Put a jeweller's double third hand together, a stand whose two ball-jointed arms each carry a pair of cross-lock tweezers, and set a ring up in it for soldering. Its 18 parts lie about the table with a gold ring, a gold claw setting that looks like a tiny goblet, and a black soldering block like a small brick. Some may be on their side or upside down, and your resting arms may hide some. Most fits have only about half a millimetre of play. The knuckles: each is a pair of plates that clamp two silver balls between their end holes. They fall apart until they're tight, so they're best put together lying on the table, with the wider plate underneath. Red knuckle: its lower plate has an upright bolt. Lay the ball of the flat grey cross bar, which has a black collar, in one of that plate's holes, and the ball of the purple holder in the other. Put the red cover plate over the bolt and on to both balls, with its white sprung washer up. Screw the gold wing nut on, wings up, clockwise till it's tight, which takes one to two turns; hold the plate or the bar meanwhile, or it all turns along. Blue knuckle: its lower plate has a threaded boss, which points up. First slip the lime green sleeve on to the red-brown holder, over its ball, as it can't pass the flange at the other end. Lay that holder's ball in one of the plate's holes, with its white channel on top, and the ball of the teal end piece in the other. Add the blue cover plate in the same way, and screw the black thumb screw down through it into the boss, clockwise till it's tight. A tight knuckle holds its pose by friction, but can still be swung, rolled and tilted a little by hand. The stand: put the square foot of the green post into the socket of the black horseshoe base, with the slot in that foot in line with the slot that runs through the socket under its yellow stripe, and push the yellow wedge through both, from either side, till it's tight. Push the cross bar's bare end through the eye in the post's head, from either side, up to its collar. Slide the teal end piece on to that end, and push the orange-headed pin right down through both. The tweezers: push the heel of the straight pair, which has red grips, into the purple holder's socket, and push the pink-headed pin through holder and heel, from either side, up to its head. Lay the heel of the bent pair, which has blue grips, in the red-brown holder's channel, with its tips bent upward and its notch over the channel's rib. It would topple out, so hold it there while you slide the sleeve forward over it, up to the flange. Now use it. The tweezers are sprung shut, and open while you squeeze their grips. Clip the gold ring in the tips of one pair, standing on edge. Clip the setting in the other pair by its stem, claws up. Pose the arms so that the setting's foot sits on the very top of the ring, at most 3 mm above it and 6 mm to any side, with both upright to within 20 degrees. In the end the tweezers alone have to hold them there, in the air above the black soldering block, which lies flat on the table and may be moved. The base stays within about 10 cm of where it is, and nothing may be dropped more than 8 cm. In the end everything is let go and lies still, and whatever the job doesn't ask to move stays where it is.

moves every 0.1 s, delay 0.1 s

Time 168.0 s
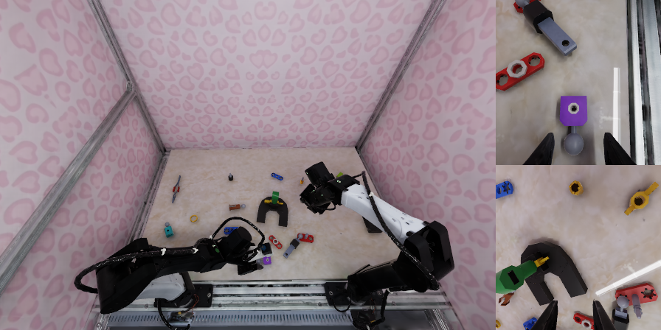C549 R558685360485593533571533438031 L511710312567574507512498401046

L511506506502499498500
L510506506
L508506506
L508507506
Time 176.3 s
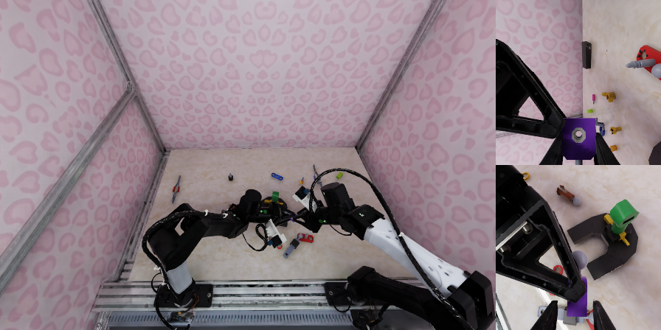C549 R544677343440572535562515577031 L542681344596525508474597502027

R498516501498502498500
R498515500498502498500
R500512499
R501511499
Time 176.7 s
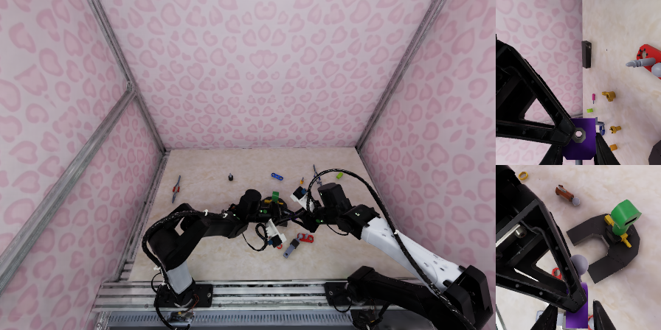C549 R542679343440572535562515577031 L542681345596525508474597502027

R502510499
R502510499
R502510499
R502509498
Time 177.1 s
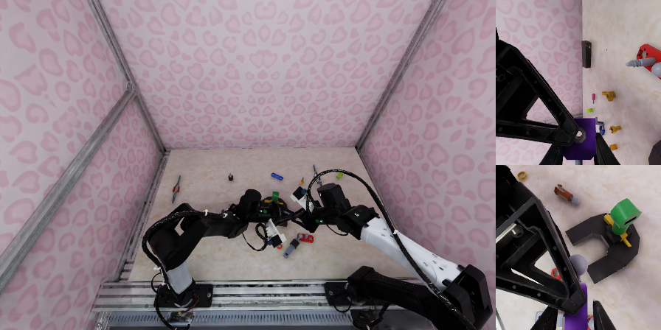C549 R543680344440572535563515576031 L542681345596525509474597502027

R501506498
R501503498
hold
hold
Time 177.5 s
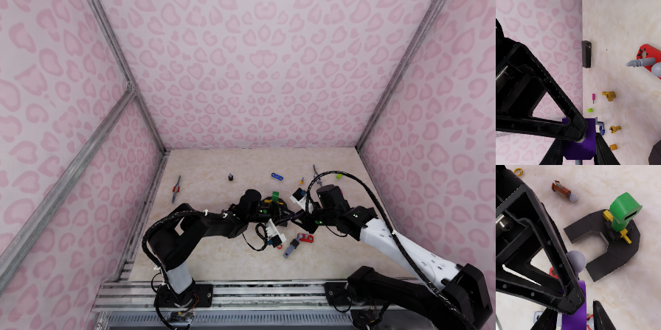C549 R543681343441573535564515575031 L542681345596525509474597502027

hold
R500501499499500500469
R500501499499500500469
R500501499499500500485
R500501499499500500485
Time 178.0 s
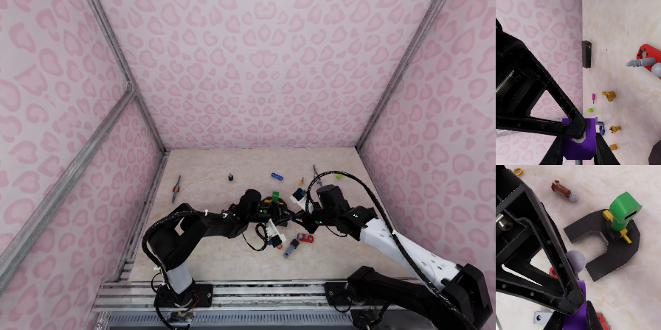C549 R543681343441573535564515575017 L542681345596525509474597502028

R500501499499500500485
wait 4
L500500500500500500514
L500500500500500500510
L491497499500500500508
L483496498
L478494496
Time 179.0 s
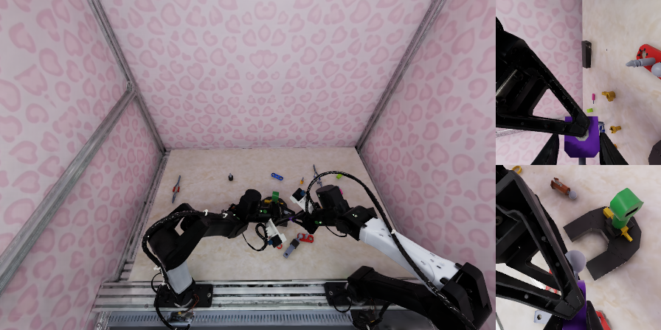C549 R543682343442574534564516575017 L541681345596525509474597502037

R500498500 L480495494
R500498500 L483495492
R500498500 L485498492
R500498500 L483500493
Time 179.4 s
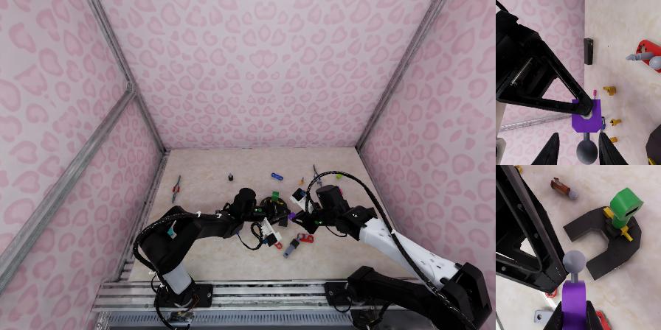C549 R543682343442574534564516575017 L537678345597524510475597501037

R499498500 L484499493
R500498500 L485499493
L486500493
L486500493
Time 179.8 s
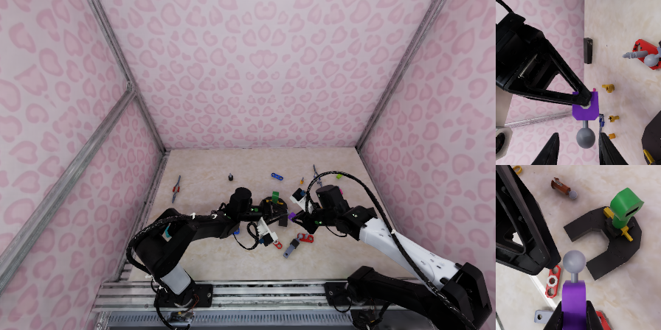C549 R543682343442574534564516575017 L533677345597524510475597501037

L488501493
L491501493
L493502493
L494502494
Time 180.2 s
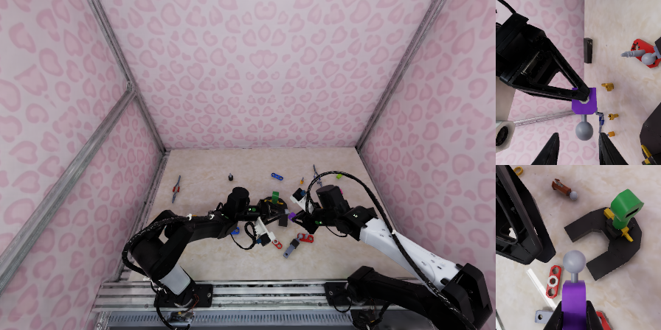C549 R543682343441573534564516575017 L532677345597524509475597501037

L494502494
L494501494
L495501495
L497501497
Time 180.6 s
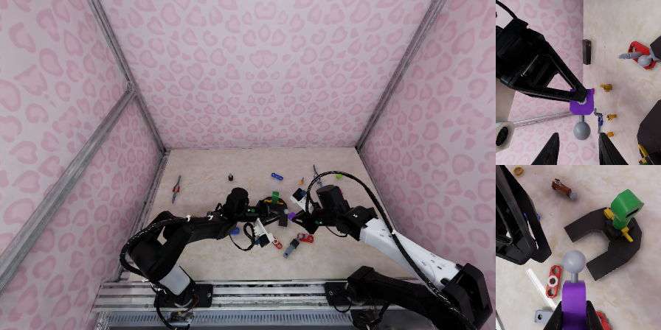C549 R543682343441573534564516575017 L531677344596525509475597501037

L499501499
hold
hold
hold
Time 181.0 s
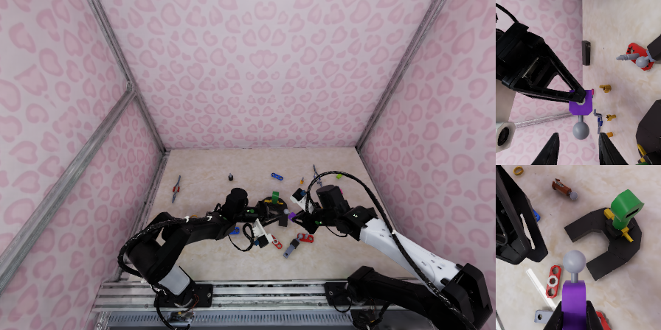C549 R543682343441573534564516575017 L530677343596525508475597502037

hold
R502486499 L494494501496495504500
R505473499 L489489502492490507500
R515479491500506497490 L484487504490486509500
R525490485500512495490 L484490507488483510500
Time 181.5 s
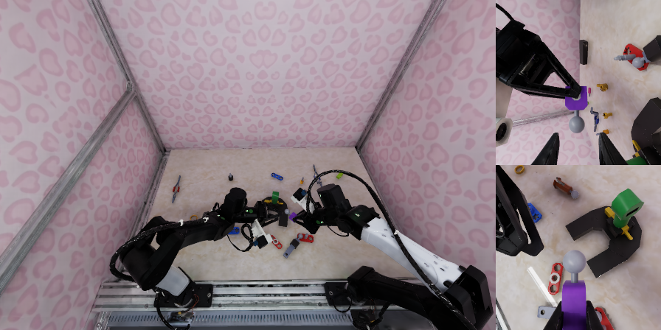C549 R544678342442574534564516575017 L528675342595529511471596498037

R527506483498513494490 L488499509488485510500
R530523483495517491490 L487504509486484511500
R532533484493520489490 L485505509485483511500
R527529487494517490490 L488501507488485509500
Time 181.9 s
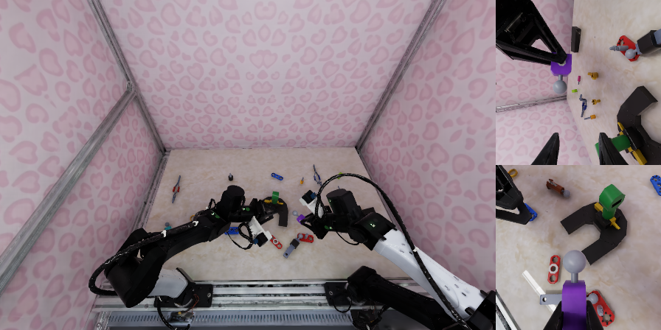C549 R550677337448575540571513569017 L523674344590539520463592485037

R529528489496519491490 L487498507489484509500
R530530491497521491490 L486499507488483509500
R526528492497519492490 L488499507490486508500
R527530493497521491490 L487498506489485508500
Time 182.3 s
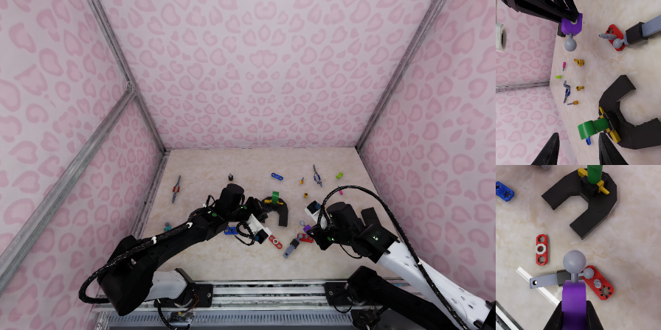C549 R557686331459580543580510559017 L518674345582549528458586471037

R528531494498522491490 L486499505489485509500
R526529494498520491490 L488498504490486508500
R525532498499520492490 L487498504490486508500
R522535503500519492490 L486500504489485509500
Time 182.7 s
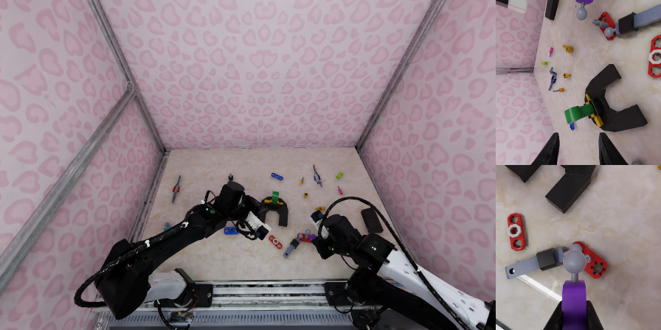C549 R563695326471585545588506546017 L514674346574559532456579458037

R518532505501516494490 L488499503490486508500
R512527507502512496490 L486499504490484509500
R505521510504509499490 L484502504488483510500
R502513510504507499490 L480503505487480511500
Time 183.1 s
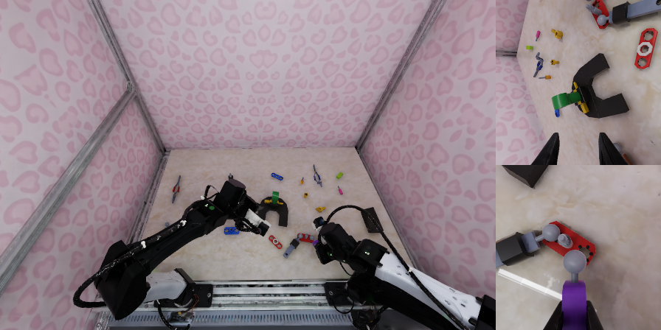C549 R567706325480587545593502537017 L510675347564568535455570445037

R502506509504505499490 L478506505485479512500
R501499509504505500490 L477511504484478513500
R502498508504504500490 L476513504484478514500
R503499507503504499490 L475514504484478514500
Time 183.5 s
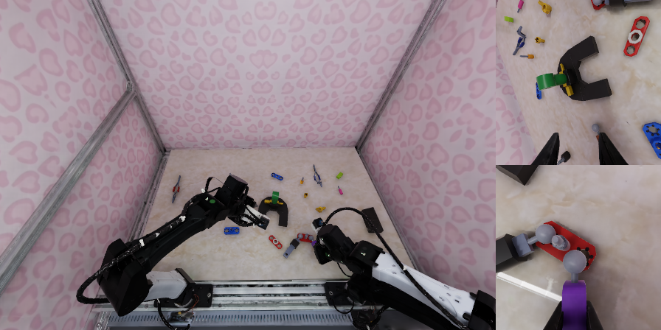C549 R567709326481587546594502535017 L504675348550579536459558429037

R504500506503504499490 L476514503485479514500
R504500505502504499490 L482511502489484511500
R503501503501503498490 L484511502491487509500
R502501502 L487510503494489507500
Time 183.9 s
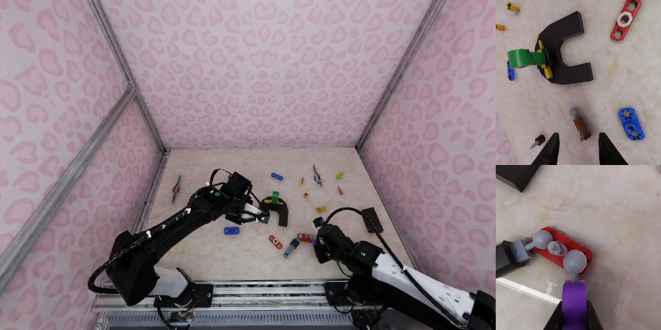C549 R568708327482586548594501533017 L499679348535588531465544417036

L490509504495490506500
L492508505496491505500
L494508506497492504500
L494507506497492504500
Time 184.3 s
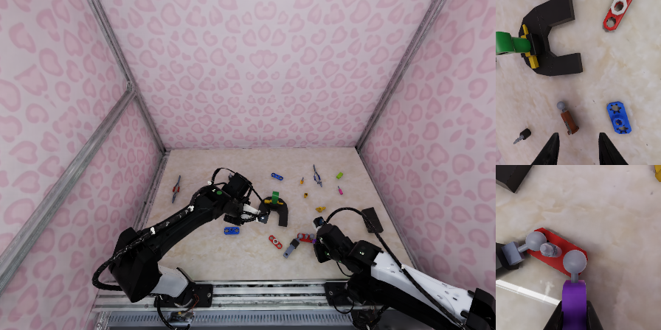C549 R568709328484586548595500531017 L496682348528592529469537412036

L494507506497493504500
L495505506498494504500
L497503506499495503500
L499500505500496502500
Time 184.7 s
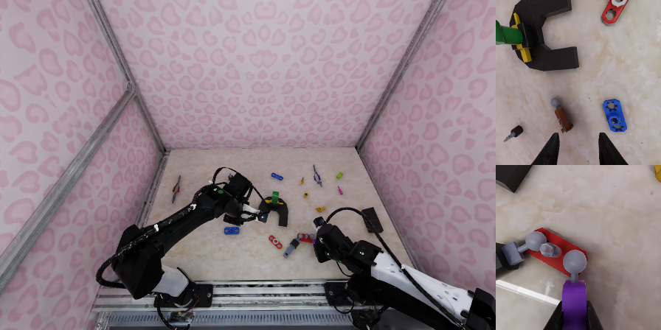C549 R568709328484586548595500531017 L494684348525593527472534410036

L499499505500497501500
L500499505500497501500
L500499505500497501500
L500499505
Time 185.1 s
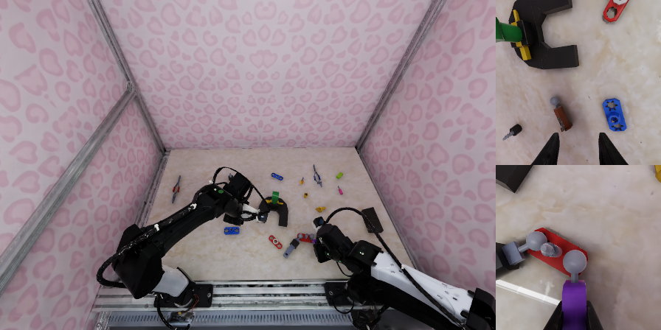C549 R568709328484586548595500531017 L494684349524593527473534410036

L500500503
hold
hold
hold
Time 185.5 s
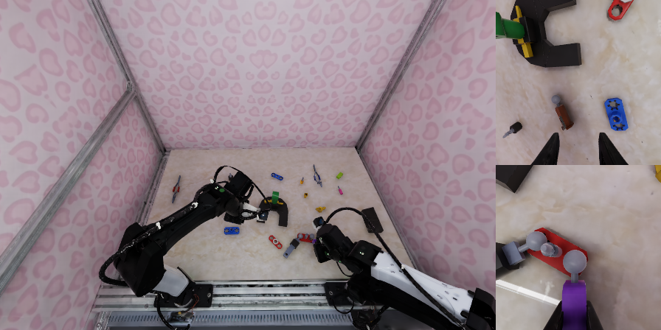C549 R568709328484586548595500531017 L494684350523593528474534409036

hold
R500503499
R500506499
R500508499
R501509499
R502512498
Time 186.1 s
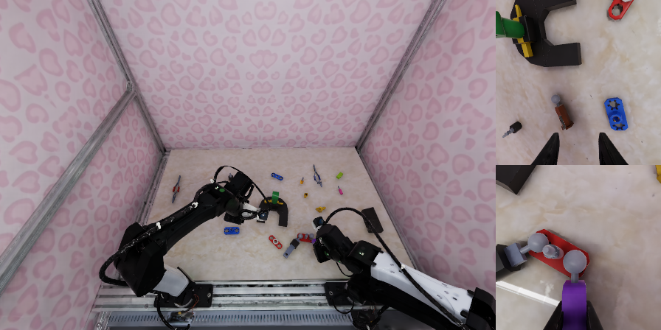C549 R568709328483586549595500532017 L494684350523593528474533409036

R501512498
R501512498
R501509499
R501507499
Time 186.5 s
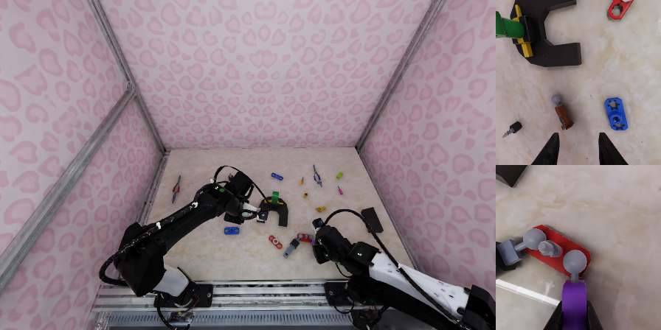C549 R568711327484586548595500532017 L494684350523593528474533409036

R502505499
R502506499
R503506498
R503506498
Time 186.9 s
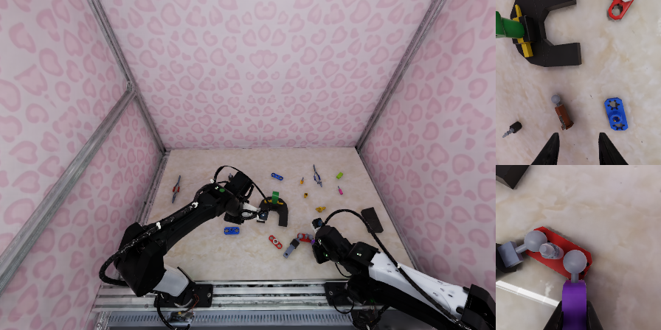C549 R567711328483586549595500532017 L494684350523593528474533409036

R503505498
R501502500
hold
hold
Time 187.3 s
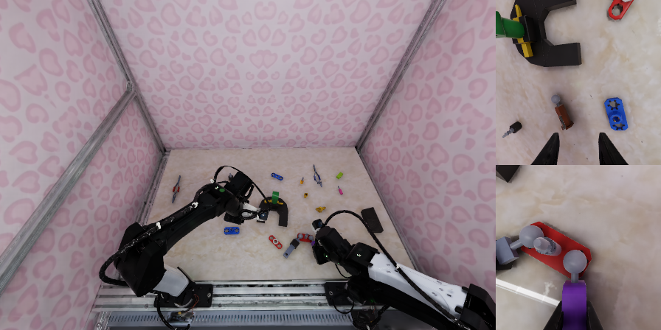C549 R568713327484586548595500532017 L494684350523593528474533409036

R500500499500500500514
R500500499500500500512
R500500499500500500510
hold
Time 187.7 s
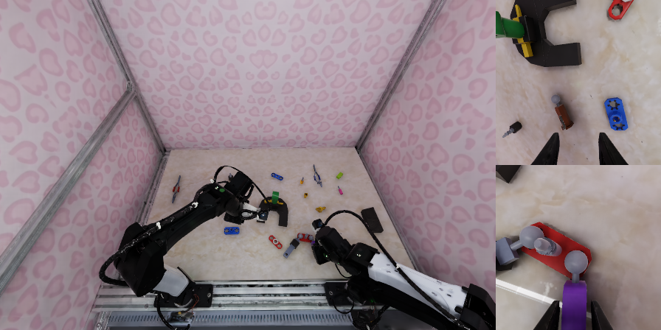C549 R568713327484586548595500532028 L494684350523593528474533409036

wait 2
R503491495
R504483490
R506476486
R506469486
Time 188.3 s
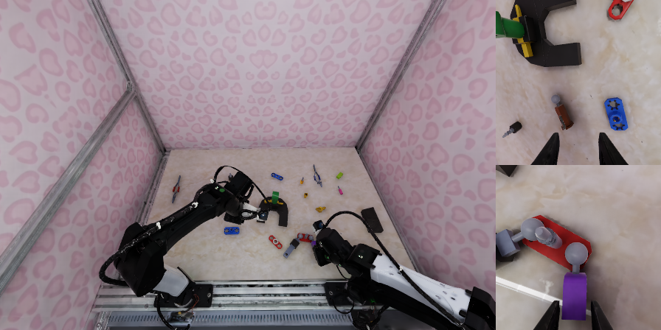C549 R568711325483586548595501533028 L494684350523593528474533409036

R508478491
R509489493498502497500
R509497496498502496500
R505495499
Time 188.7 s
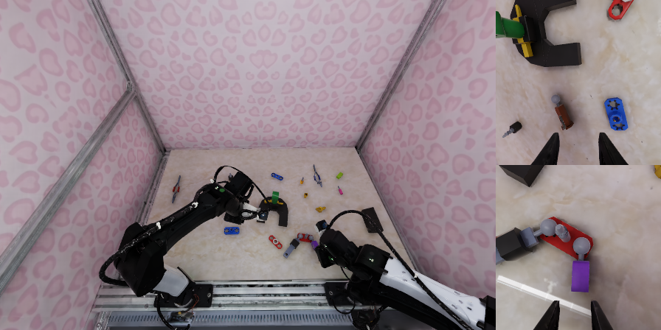C549 R569705322482586548594502533028 L494684350523593528474533409036

R503494501
R501493502
R500493502
R500495502
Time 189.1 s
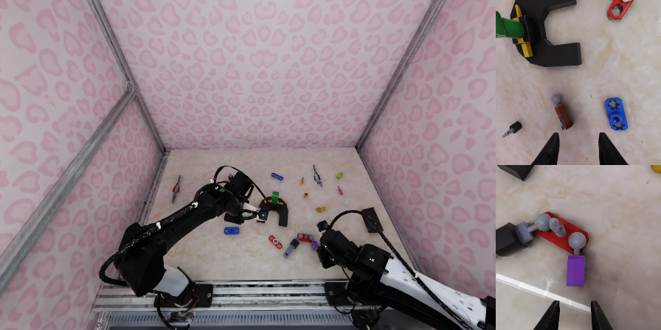C549 R570705322484586548595500532028 L494684350523593528474533409036

R500497501
hold
hold
hold
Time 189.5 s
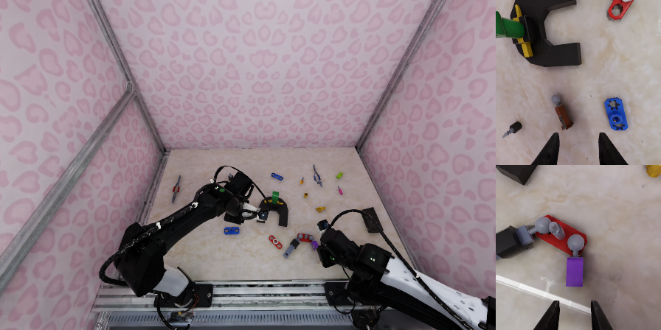C549 R570704322484586548595500532028 L494684350523593528474533409036

hold
L512507494496506501505
L524514488493513502505
L524515488492513502500
L528518482490516502500
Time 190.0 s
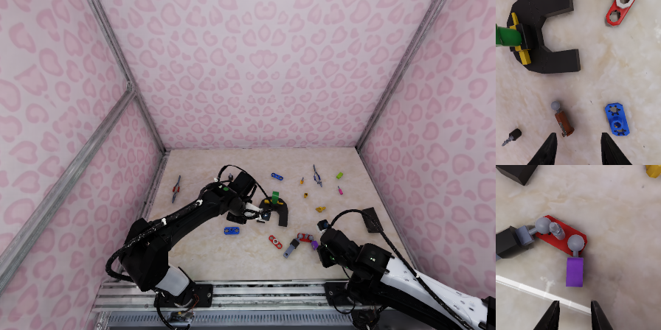C549 R570704322484586548595500532028 L498687349523594524470530410041

L529518480489517502500
L524514483491515502500
L525517480490516502500
L526517479489517503500
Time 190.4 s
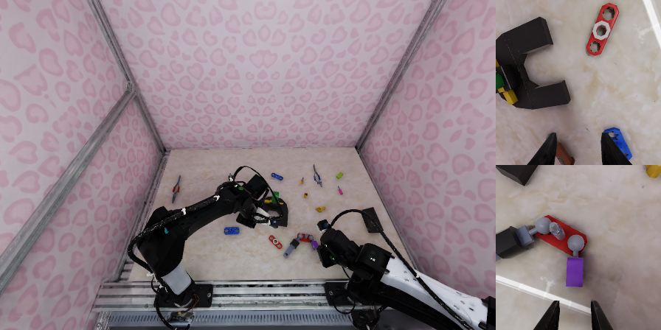C549 R570704322484586548595500532028 L507692346524596512456522413041

L522514481490515502500
L523516480489515503500
L519515479489515503500
L521514480489515503500
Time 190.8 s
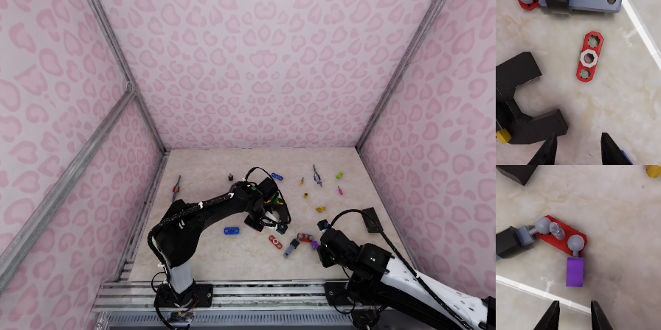C549 R570704322484586548595500532028 L515697342523597500444514419041

L512512482491511502500
L508510482492510503500
L506508483493509503500
L508508485493509503500
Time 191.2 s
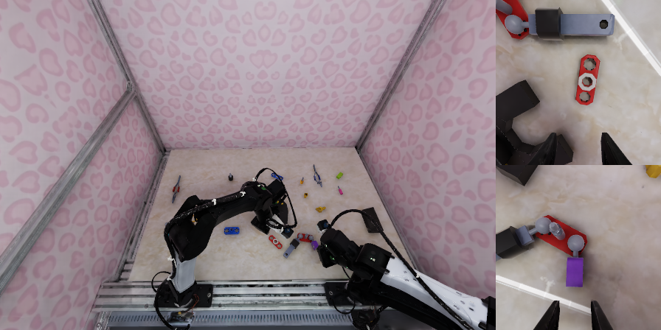C549 R570704322484586548595500532028 L521700340522597492435509424041

L506509484493508503500
L503508485493507503500
L502507486493506503500
L503507486494506503500
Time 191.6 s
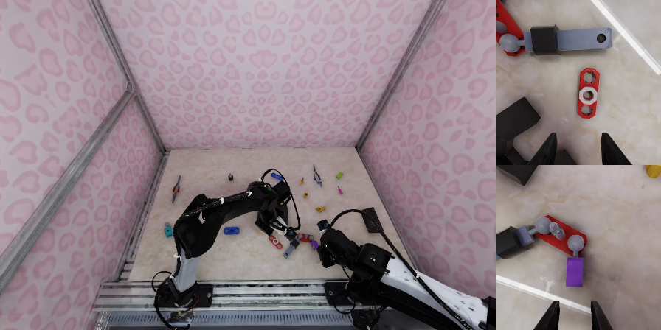C549 R570704322484586548595500532028 L525702338521597488431506428041

L503507486494506503500
L501507486494506503500
L499505488495504503500
L496504489495503503500
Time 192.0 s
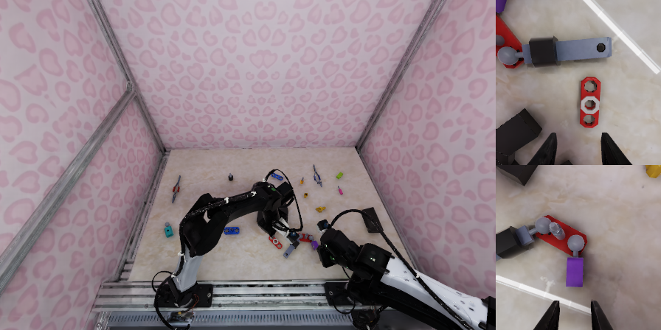C549 R570704322484586548595500532028 L527703337520597485428504431041

L495503489496502503500
L495503489496502503500
L495503490496502503500
L496503491496502502500
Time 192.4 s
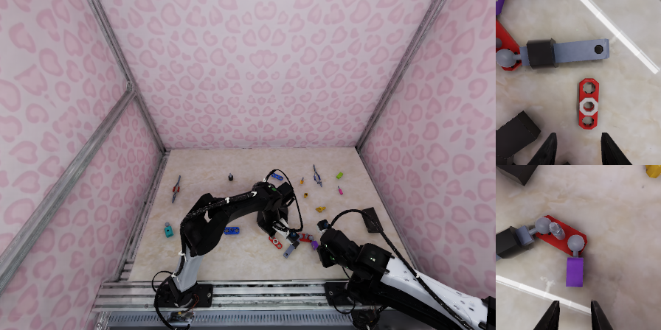C549 R570704322484586548595500532028 L527703336519597483427503432041

L497502494497501502500
L498501497
hold
hold
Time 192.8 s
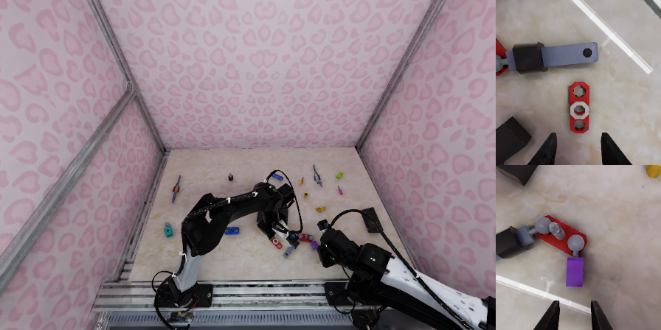C549 R570704322484586548595500532028 L526704335517597480426499432041

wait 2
L503509499
L504516497
L504520497
L502522496
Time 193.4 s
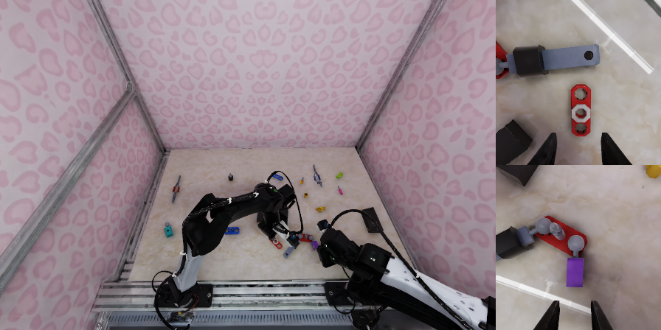C549 R570704322484586548595500532028 L527705334517597480426500433041

L501520498
L501517498
L502515498
L501515498
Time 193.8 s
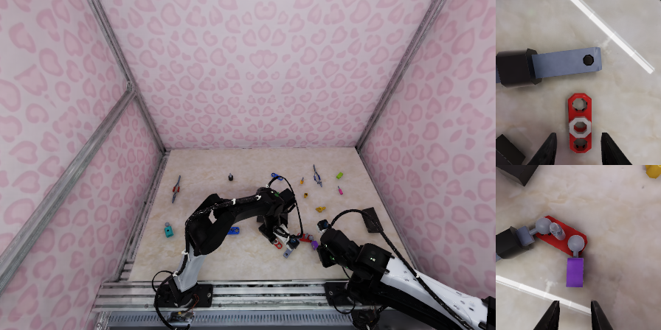C549 R570704322484586548595500532028 L527710333517597480425500434041

L501515498
L499513498
L499511499
L499510498
